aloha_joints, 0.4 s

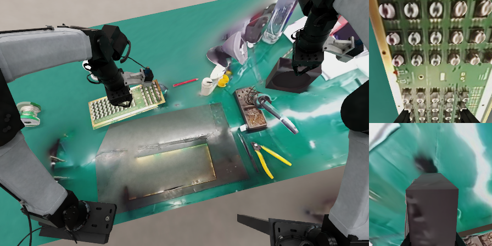R joints 7 139 135 -86 13 106, 470 -294 113, 4 -22 -98, -98 16 -7, 38. L joints -8 115 80 -54 -1 55, 366 260 39, 2 3 -100, -90 -44 -3, 55. Camera 60 1 563, 40 8 -91, 10 -99 -4
[-0.144, 2.002, 1.388, -0.941, -0.025, 0.965, 0.59, 0.115, 2.418, 2.365, -1.501, 0.224, 1.845, 0.41]

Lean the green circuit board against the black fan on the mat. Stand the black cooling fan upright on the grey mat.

[-0.361, 1.682, 1.089, -0.771, -0.200, 0.759, 0.15, 0.121, 2.217, 2.299, -1.463, 0.260, 1.595, 0.00]
